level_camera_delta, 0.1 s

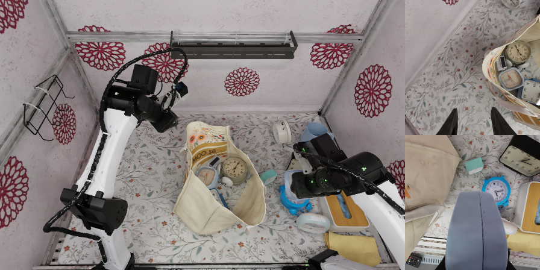R 290 633 326, -5 94 34, 99 1 11, 39. L -100 557 529, 35 80 49, 64 18 -75, 41. Camera 891, 0 77 64, 100 0 0

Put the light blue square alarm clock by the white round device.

R492573508476505504483 L500500500500500500501
